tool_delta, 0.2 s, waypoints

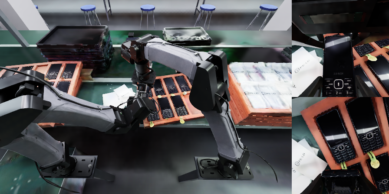R -7 453 421, 5 98 20, 97 -1 -23, 56. L -21 474 353, 17 42 89, 97 7 -21, 56. Camera 557, 0 79 61, 100 1 0

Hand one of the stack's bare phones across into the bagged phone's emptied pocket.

R500500500500500500493 L500500500500500500498
